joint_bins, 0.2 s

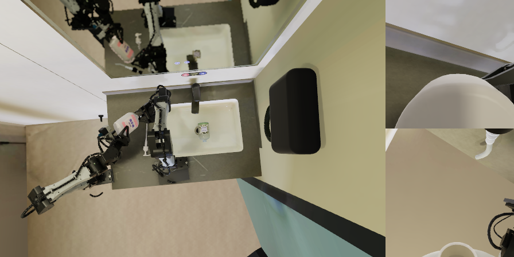R joints -5 105 69 -67 -63 45, 301 -109 259, -2 90 -44, -86 -24 -45, 50. L joints -65 66 38 -1 -38 -51, 238 -33 328, 85 -36 -38, -15 -86 49, 51. Camera 66 -374 1445, 10 -1 -100, -17 -98 0

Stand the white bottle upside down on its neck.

123 131 133 116 130 118 137 124 126 138 93 127 119 110
